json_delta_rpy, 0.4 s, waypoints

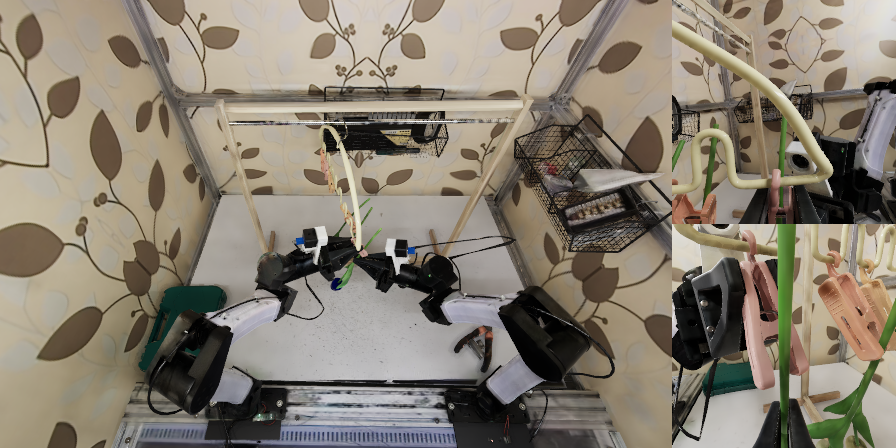R 278 23 261, 24 95 20, 97 -24 -1, 4. L 264 35 342, 20 -93 32, -96 -24 -11, 17. Camera -131 76 900, 63 1 -77, 1 -100 0

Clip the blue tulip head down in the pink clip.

{"right": {"position": {"x": 2.0, "y": 2.5, "z": -6.4}, "rotation": {"roll": -0.7, "pitch": 0.4, "yaw": -0.4}, "grip": 0.00}, "left": {"position": {"x": -0.1, "y": 0.0, "z": 0.0}, "grip": 0.12}}
